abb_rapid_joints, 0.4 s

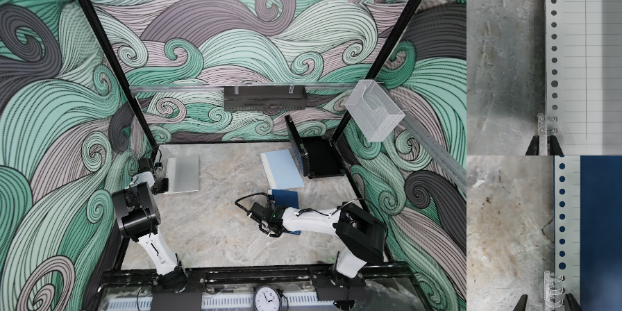R joints 58 100 54 -30 20 65, 226 -61 25, 40 -3 -91, -18 -98 -5, 27. L joints 22 110 72 -31 5 17, 401 452 41, 36 5 -93, 10 -100 -1, 7. Camera -103 95 889, 64 -1 -76, -2 -100 -1
T_ROB_R: MoveAbsJ [57.7,100.1,53.8,-30.4,20.0,65.0], vmax, fine, tool0;
T_ROB_R: g_MoveTo 27.2;
T_ROB_L: MoveAbsJ [22.2,110.2,72.2,-30.7,5.3,16.7], vmax, fine, tool0;
T_ROB_L: g_MoveTo 7.3;

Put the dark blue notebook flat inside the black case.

T_ROB_R: MoveAbsJ [57.7,100.1,53.7,-30.6,19.9,65.0], vmax, fine, tool0;
T_ROB_R: g_MoveTo 28.0;
T_ROB_L: MoveAbsJ [22.9,113.3,74.6,-25.1,6.9,15.7], vmax, fine, tool0;
T_ROB_L: g_MoveTo 0.0;
